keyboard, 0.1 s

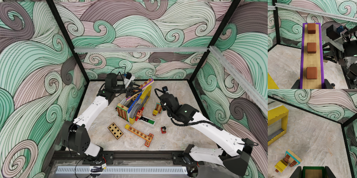R 224 598 420, 15 51 85, 92 -39 7, 32. L 32 518 445, 99 10 11, 13 -17 -98, 31. Camera 876, -1 76 65, 100 1 0

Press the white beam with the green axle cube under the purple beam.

R> d6 f8 w4 e1 j1 x32 L> x31
